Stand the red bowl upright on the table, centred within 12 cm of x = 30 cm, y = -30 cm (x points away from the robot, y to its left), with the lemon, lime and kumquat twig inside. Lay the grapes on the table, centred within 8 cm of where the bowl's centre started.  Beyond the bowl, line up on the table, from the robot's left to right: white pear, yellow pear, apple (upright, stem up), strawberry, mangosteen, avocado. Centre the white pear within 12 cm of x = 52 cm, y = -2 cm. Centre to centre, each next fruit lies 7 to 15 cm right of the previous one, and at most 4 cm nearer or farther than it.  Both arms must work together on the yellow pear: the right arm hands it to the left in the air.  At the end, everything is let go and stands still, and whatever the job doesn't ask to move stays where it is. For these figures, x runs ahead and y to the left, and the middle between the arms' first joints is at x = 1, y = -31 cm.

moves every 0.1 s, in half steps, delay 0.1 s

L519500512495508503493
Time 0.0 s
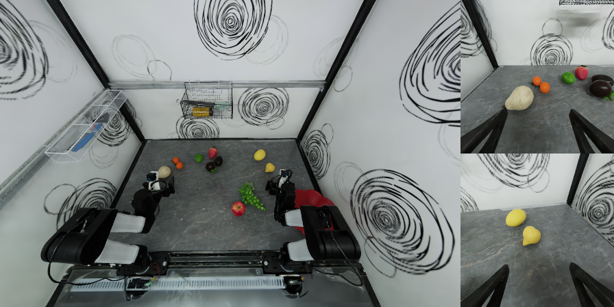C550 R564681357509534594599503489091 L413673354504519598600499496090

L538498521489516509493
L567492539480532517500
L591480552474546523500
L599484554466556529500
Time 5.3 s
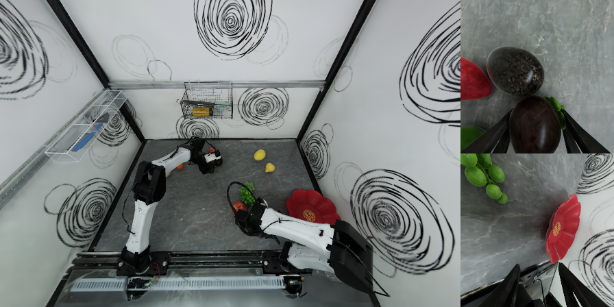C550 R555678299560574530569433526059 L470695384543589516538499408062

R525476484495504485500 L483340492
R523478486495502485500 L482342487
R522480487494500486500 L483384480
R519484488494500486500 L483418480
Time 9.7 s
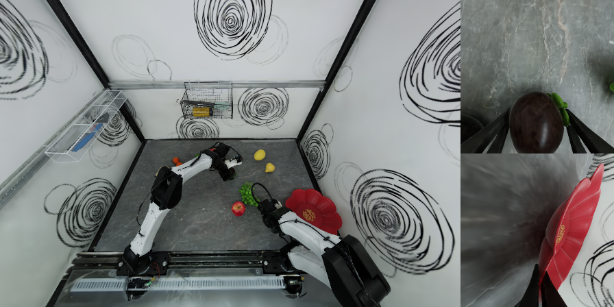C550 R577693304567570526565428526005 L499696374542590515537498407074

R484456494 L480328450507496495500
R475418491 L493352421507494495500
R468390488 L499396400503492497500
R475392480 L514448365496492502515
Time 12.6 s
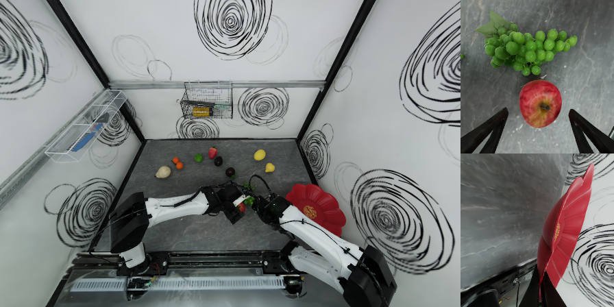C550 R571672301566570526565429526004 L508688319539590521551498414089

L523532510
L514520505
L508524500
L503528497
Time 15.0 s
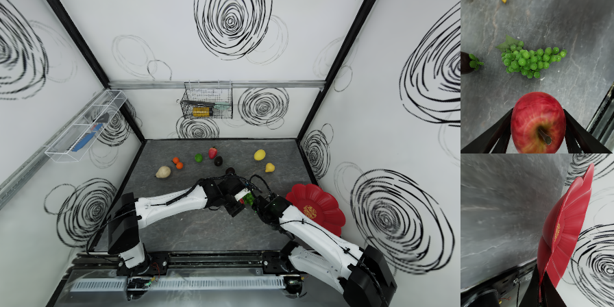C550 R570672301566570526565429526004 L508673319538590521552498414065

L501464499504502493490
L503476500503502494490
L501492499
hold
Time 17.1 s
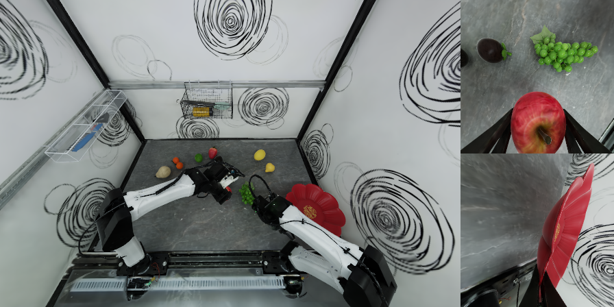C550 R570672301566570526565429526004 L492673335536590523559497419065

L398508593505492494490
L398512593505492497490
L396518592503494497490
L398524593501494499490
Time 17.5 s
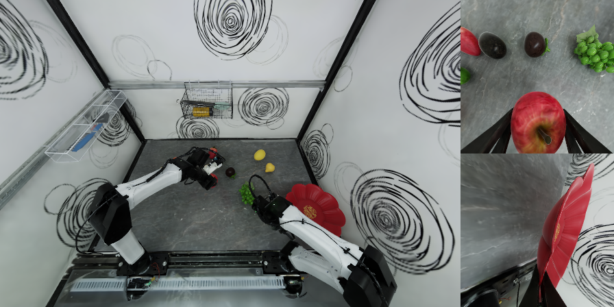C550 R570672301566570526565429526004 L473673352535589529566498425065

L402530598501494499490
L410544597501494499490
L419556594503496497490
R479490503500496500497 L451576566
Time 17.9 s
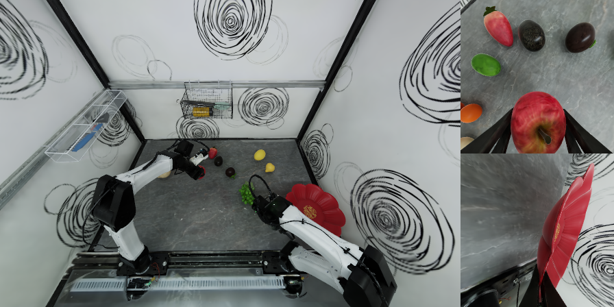C550 R570672301566570526565429526004 L456679368532589531572498430065

R459478504500492500497 L481588539
R417478509500484500497 L504576520504504496490
R393484509500482503497 L512566505501504496490
R377494508499478501497 L510546501
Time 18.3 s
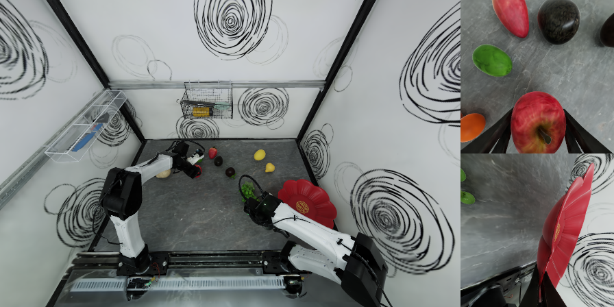C550 R560670305563570534562429533004 L450689375532589532573498431065

R376498507500478503497 L507532498
R376500507499476501497 L505526494
R375500511500474500497 L505530488
R373500516500470500497 L504530487
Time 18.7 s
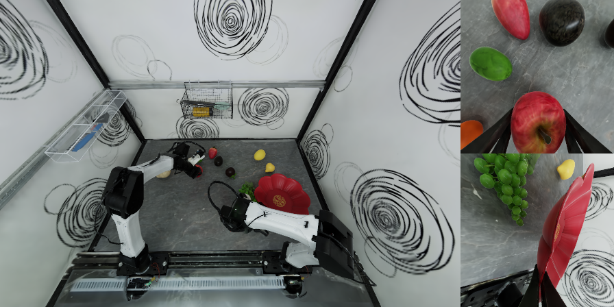C550 R537669307555570545554429545004 L450691377533588534573499431065

R371502519501466501497 L504532487
R368500519500460500497 L504526487496502499521
R365498522501456499497 L502524486494502500521
R363496506503454497497 L496504480493502502518
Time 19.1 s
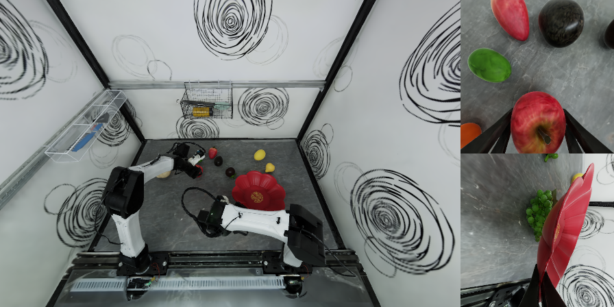C550 R514670309544572553547431555004 L451692377534588534572499431075

R365494492504452496497 L492474482
R371494465505452494497 L483430477497496500500
R377494449507454495497 L476388476497490500500
R385506440507458495497 L463362488499462499500
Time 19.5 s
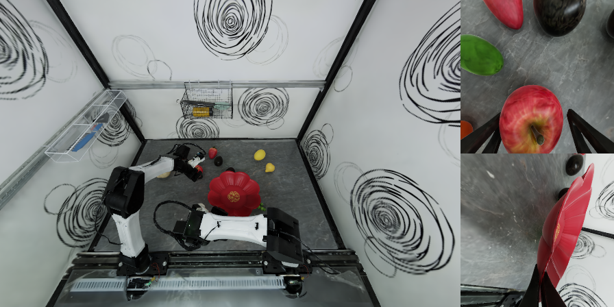C550 R490670305529573562532431565004 L450693373533590529572497431084

R392518438507462495497 L452356503499434499500
R423560466507466495497 L434394514494412500500
R449596492507468495497 L420430517487400502500
R475608516507478498497 L412458523485394502485
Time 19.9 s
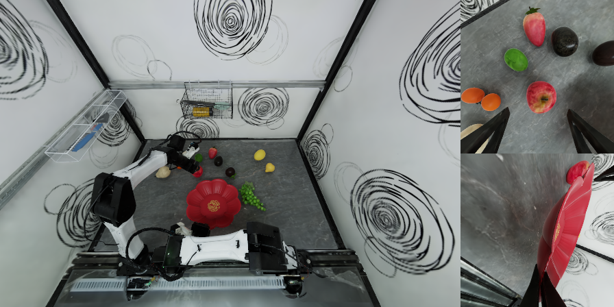C550 R474675294516572567517431570004 L446675375526589538587496450084

R486606528507486501497 L407470532485390502485
R485578529507492504497 L404488538485386502492
R487554529507496507497 L403504534483386504500
R490530526507498507497 L401508530482386505500
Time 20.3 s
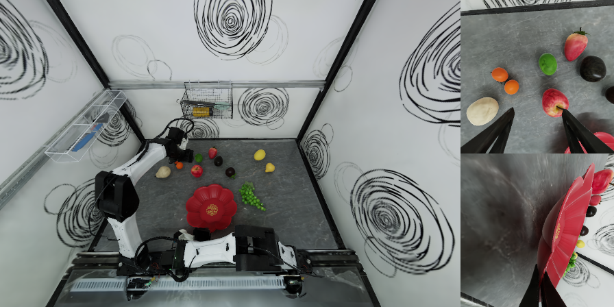C550 R473690295512571569509430571004 L437669383507591541600493496069

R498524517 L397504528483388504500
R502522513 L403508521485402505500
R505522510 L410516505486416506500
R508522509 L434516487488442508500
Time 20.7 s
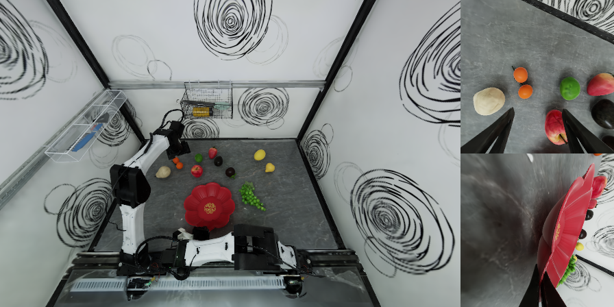C550 R471691297508570571510428569004 L426671392490593535590493543069

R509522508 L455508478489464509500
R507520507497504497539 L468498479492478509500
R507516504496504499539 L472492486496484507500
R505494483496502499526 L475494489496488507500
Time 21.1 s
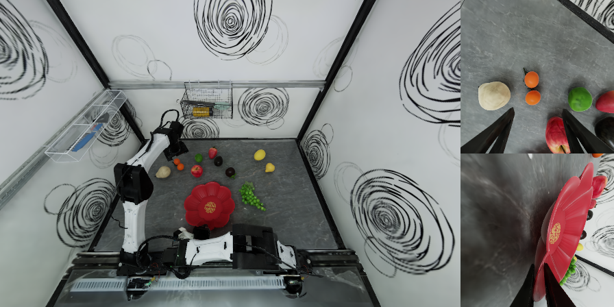C550 R471693298509569572510427568028 L422673391485594529582496556069

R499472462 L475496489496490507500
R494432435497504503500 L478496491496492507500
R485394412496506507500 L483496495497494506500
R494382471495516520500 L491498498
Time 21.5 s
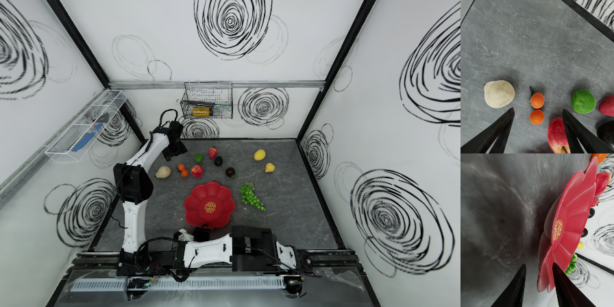C550 R471690294510570571510428569042 L420672390481594528580498560069

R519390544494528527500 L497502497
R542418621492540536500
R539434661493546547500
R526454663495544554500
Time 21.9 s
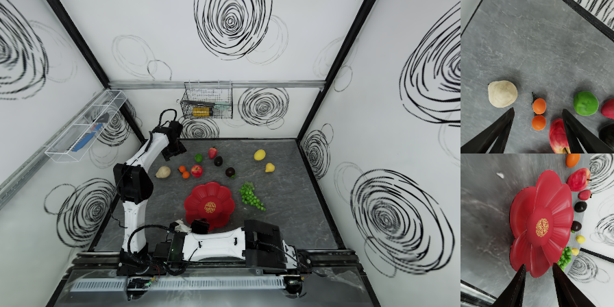C550 R472678302511573567530433568042 L419672389480594527579500561069

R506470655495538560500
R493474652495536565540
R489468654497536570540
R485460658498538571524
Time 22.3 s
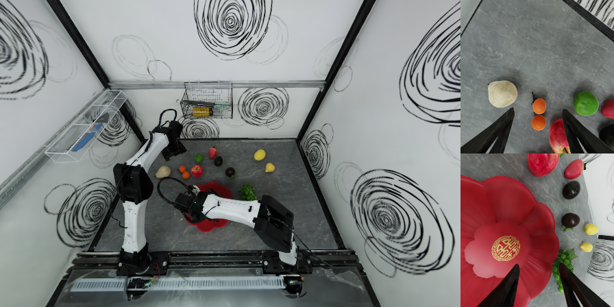C550 R479677330512578561562446557071 L419672389480594527579500561069

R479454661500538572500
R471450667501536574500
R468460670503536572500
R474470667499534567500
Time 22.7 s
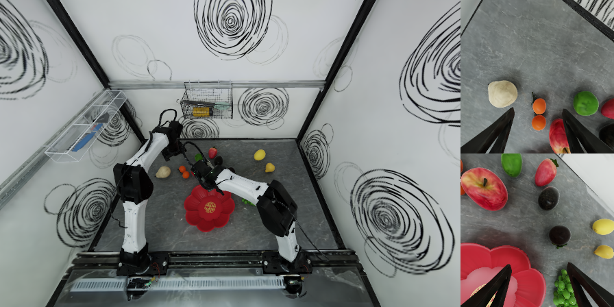C550 R483675357504581558587469538084 L419672389480594527579500561069

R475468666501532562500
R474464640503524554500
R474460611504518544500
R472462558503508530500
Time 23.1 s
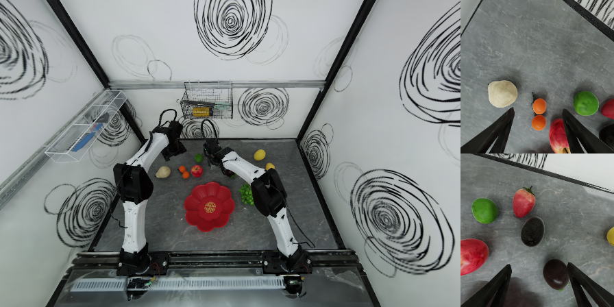C550 R486675384496582557598491520084 L419672389480594527579500561069

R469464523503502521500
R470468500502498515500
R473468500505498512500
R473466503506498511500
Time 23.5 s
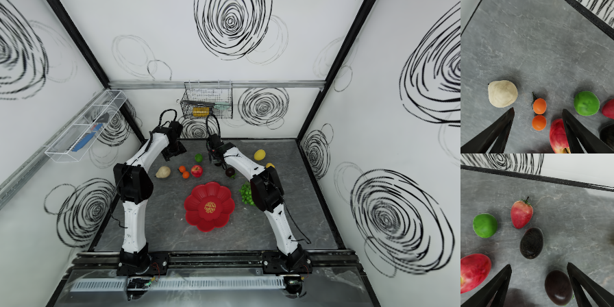C550 R485675389492582556599498517084 L419672389480594527579500561069

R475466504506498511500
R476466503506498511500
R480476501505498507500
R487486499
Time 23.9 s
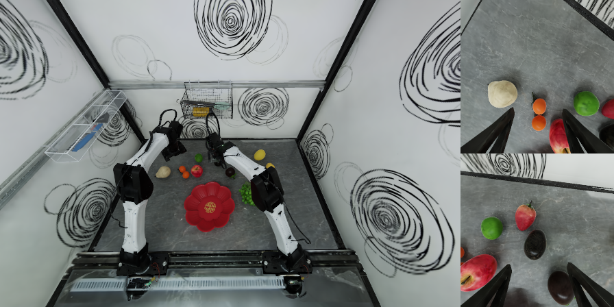C550 R483673389490581557599501517084 L419672389480594527579500561069

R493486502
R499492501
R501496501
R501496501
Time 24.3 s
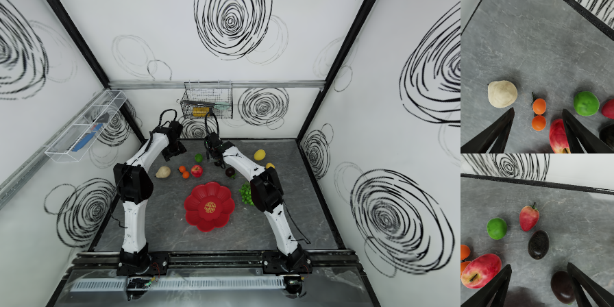C550 R482672389488581558598502518084 L419672389480594527579500561069

R501496501
R501496501
R501496501
R501496501
R501498501
R501496501
hold
R501496501
R501496501 L513500482494494492500
L526502465489488485500
L541502440479474473500
L552500421470464462500
L556496416470464462500
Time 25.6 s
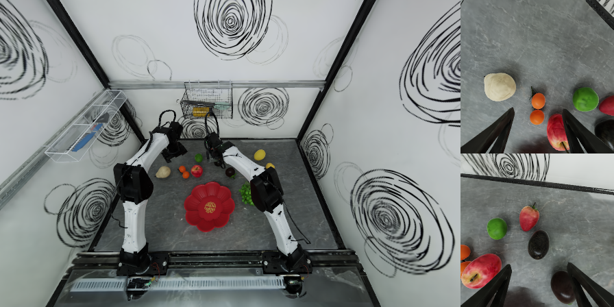C550 R482671389488581558598502517084 L422674386485597521575497566069

L554488425474466466500
L540484447485476478500
L523482462491486486500
L513478474495492493500
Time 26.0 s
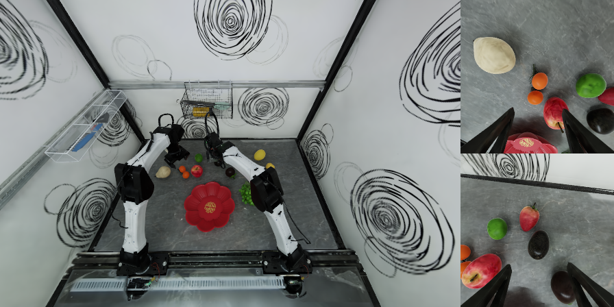C550 R482671389488581558598502517084 L428676378497600508565496576069

L507472480498494496500
L505470483
L503470484
L504470487
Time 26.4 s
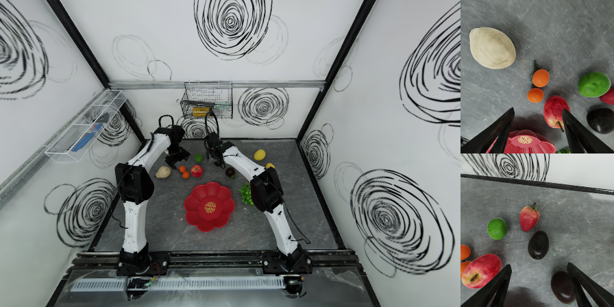C550 R482671389488581558598502517084 L429676376499600506563496578069

L502474491
L501482496
L500494500
hold
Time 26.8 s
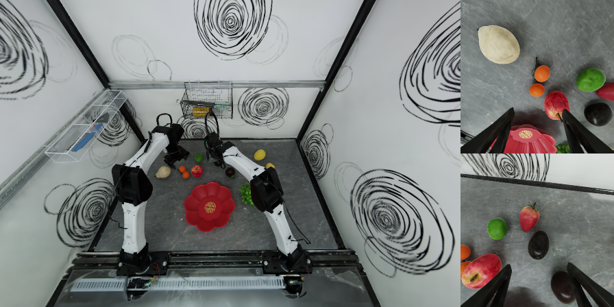C550 R482671389488581558598502517084 L429673375499600507562495578069

hold
L500502503
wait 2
R492530512504482487500 L503536505
R483562525507466474500 L505568507
R482600538507468477500 L505606510
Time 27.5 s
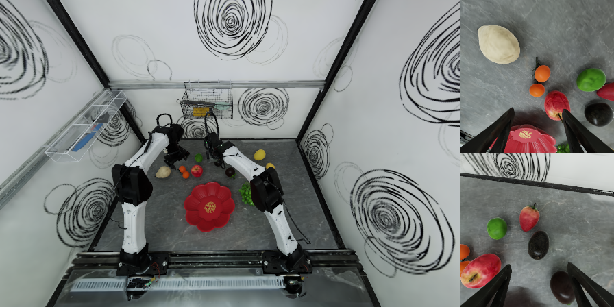C550 R481671390488580558598500520084 L429674374499600506562496578069

R484640548502478483500 L507620517
R492650541498488487500 L506604527508502497500
R503640535494494492500 L504594528508502497500
R506598524496496496500 L504568525507502498500
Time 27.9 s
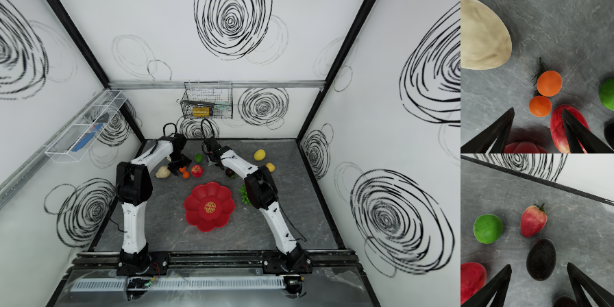C550 R479684395487579560595492530084 L430689374499600505562497578069

R504566514 L501554517
R500550506 L499546510
R499552499494496497500 L497544503
R500554497493496496500 L497544497494502500500
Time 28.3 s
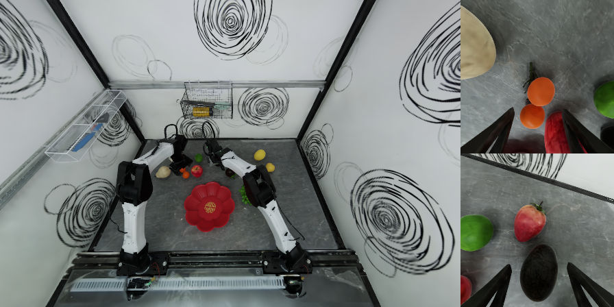C550 R479688398487578561595492530084 L430691377501600510562492578069

R503554494493496496500 L496544496493502502500
R504546493493496496500 L495544493493500502500
R504526496 L494538495493500502500
R501506501497500500460 L496522496496500502460
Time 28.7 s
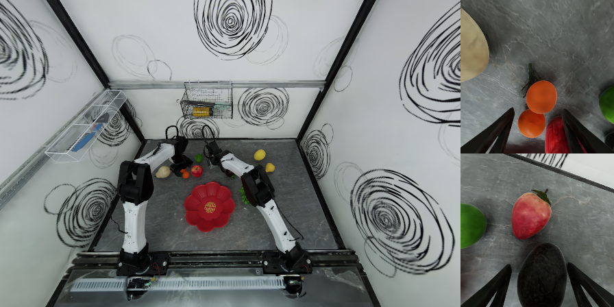C550 R479694398488580558594491532084 L430695376500600508562494578069

R500496503501500501460 L499508501500500500460
R499494501501500501460 L499498501500500500460
R499494501501500501460 L500498500500500500464
R500468494500500500460 L500472494499500499470
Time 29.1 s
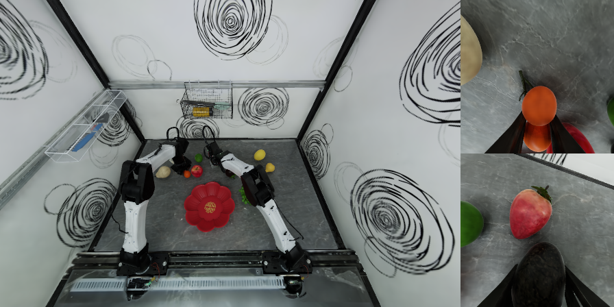C550 R479695398487580558594491532060 L430697377500600508562494578029

R501440490500500500460 L500444492497500500474
R502394480 L500398492497500500475
R501348474 L501356496501500499475
R500326476 L498354493
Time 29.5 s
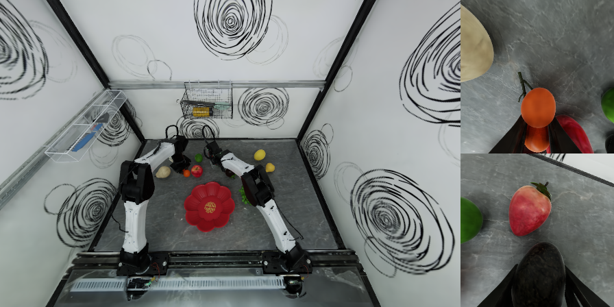C550 R480693397489582556594490533060 L430691377500600507562495578026

R502320477507502504490 L497370479
R502362477507502504490 L495414469493500502490
R504412474 L494448471493500502490
R506452473 L494476476493500502490
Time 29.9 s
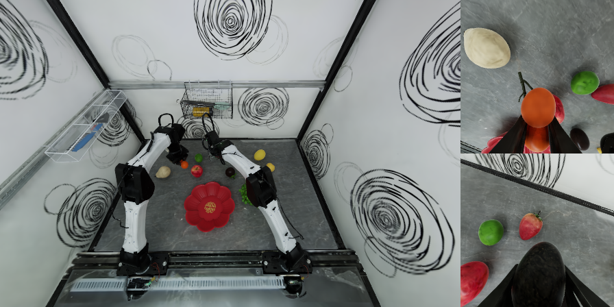C550 R480675397487580559594491532060 L430675378501600509562493578026

R502462477 L496480483
R499460480 L498480490
R498458485 L498480493
R498456487 L500480497
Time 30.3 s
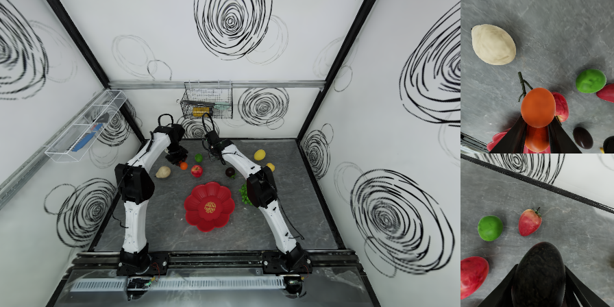C550 R481675395488582556594491533060 L430674376500600506562496578026

R500458494506502503490 L500480500
R501472499 L500482503
R503490503 L500486503
R500504503 L500490500
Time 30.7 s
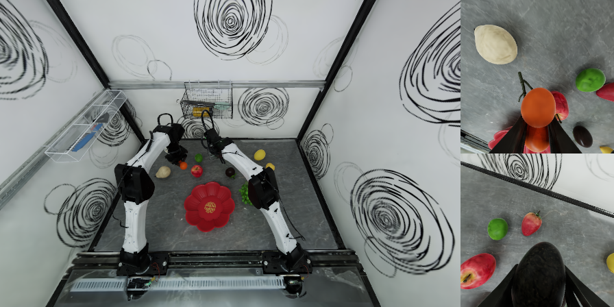C550 R480669393488580559594491532060 L430673376500600506562496578026

R500506503 L500490500
R500506503 L500492500
R497506503 L500494500
R499506504
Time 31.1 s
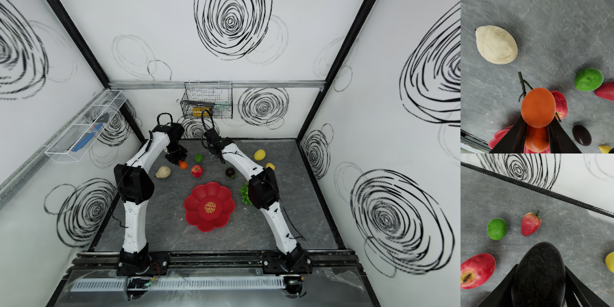C550 R480669393488580559594491532060 L430672376500600507562495578026

R499504504
R497506503
R499508501 L500504497
R500510500 L500504497
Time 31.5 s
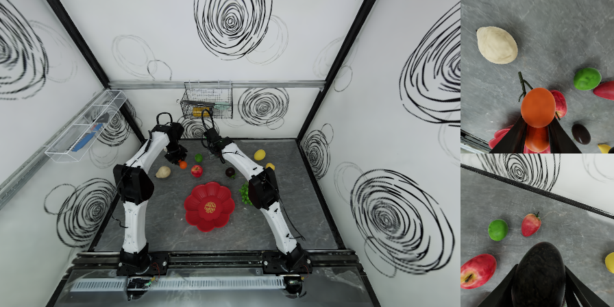C550 R480668394488580559594491532060 L430672376500600507562494578025

R500512500
R500512500 L499504499
R500510500
R500510500
R500510500
R511512497 L513482482500508500490
R521512492 L527462467500514500490
R546514482 L556456437500526500490
R562492475 L580460416501536501490
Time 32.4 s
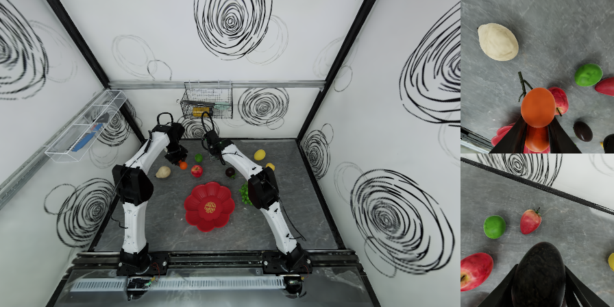C550 R482674392490582556594490532060 L432669373500600507565495576025

R589458472509498508490 L599478393499548501490
R602436476516498512490 L607492389500556500490
R615440471516496512490 L610502392504560498490
R619456467515494511490 L612504396505564497490
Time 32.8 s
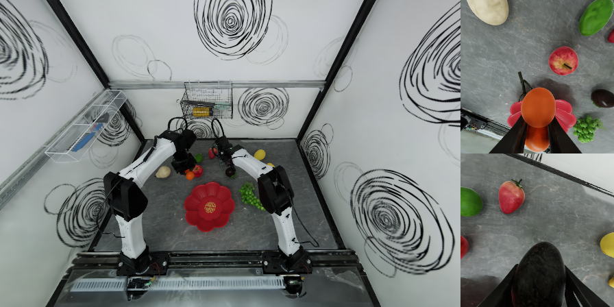C550 R498677385493584553595489530060 L448665353500600504582498557025

R621478461512494508490 L616502397507566495490
R621492458510492507490 L619502400505566494490
R596528471512490505490 L616520400504564496490
R573560485512490505490 L613538400501560496490
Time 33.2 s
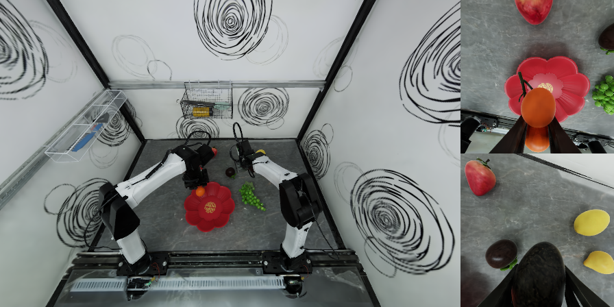C550 R520678377493584554595490528060 L466665333502600504597497523025

R531576501512488505490 L587588430501556496490
R504578514510488507490 L563628463503550494490
R489556525513490506490 L539636495504536493490
R488550522510492507490 L535622518505524488490
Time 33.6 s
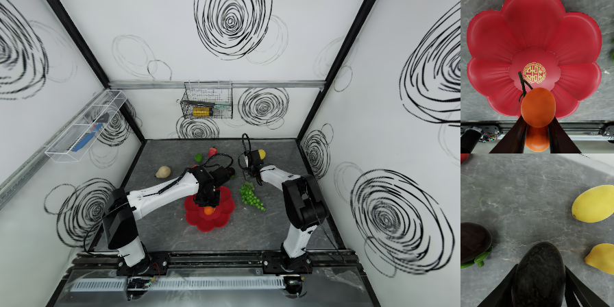C550 R528690374492583555595489529060 L475678317500600501600500493025

R494530513507494504490 L538590526506516487490
R495514509506496505490 L535574524504510490490
R499506504504496504490 L528550517501506493490
R500508500 L522534514
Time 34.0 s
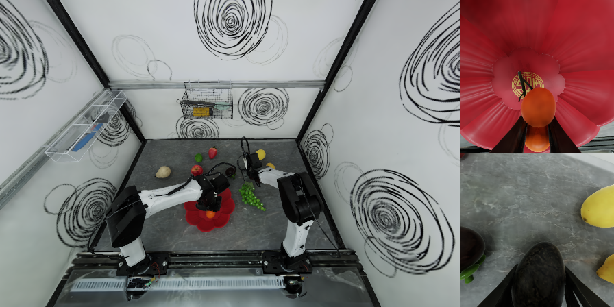C550 R527694377490581558595490530060 L478690319504600503599496486025

R501512496 L516528509
R503514494 L510528507
R503512494497498500516 L509530502
R501508496499498501516 L506530503
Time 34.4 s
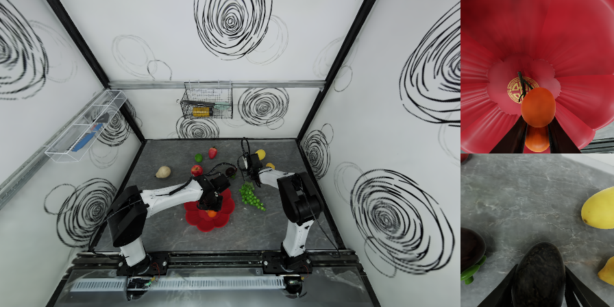C550 R527695377489580559595490531060 L479691320506600505599494485025

R500484492500498500515 L504524501496500502531
R501464484 L504512501499500501531
R502426464 L501484501500500500525
R503392446 L499462501
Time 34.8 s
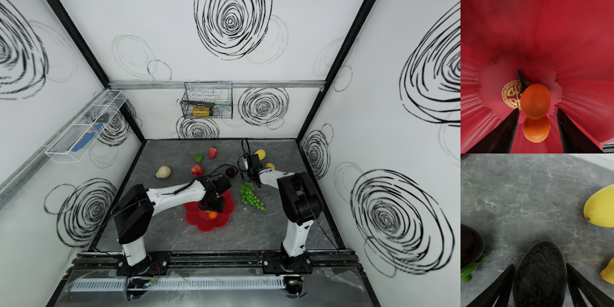C550 R527695376489581558594491532075 L480694320505600503599495484055

R499382411496492499500 L496414499501498499500
R496398381491484498500 L494370500504496498500
R492440347481476494500 L479340527511490497500
R490472328474472490500 L459328552517484496500
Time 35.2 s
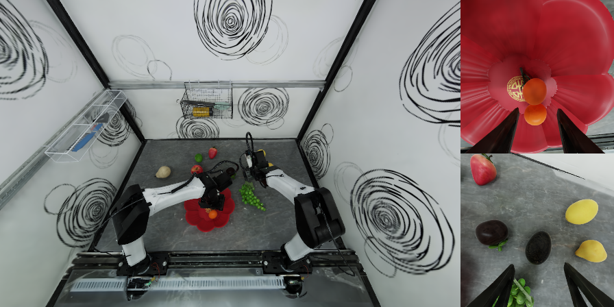C550 R528677366486579560593491535075 L481685321506600503599495484055

R492486323472470489515 L432370594521476500500
R493486325474470490515 L415416625523472504500
R497488350478476491508 L409458641525472509520
R499492375481482494500 L419476650526474507520
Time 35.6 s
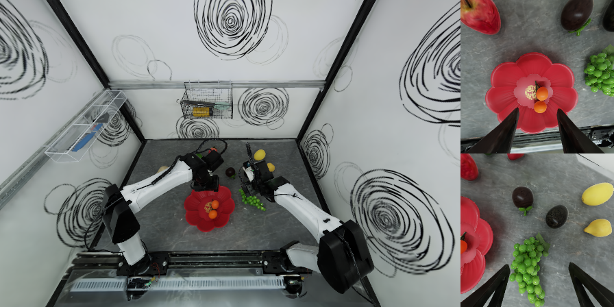C550 R525672342480584550587491549089 L474667337509598515600491497060

R504502418484490494500 L429488657529476507510
R507508447487496494500 L436488665531476504500
R507506468490498496500 L439480671536476502500
R504504477493500496500 L439474676538476499500
